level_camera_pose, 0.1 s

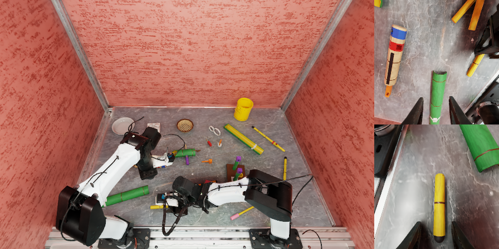R -78 868 237, -69 72 -6, -10 -2 99, 36. L -152 746 336, 2 100 2, 38 1 -93, 33. Camera 883, 1 77 63, 100 -1 0
R481717309431572494490498599036 L462686334502600502538501407033

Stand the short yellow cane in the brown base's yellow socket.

R477717310430571495492499600036 L462686334502600502538501407034
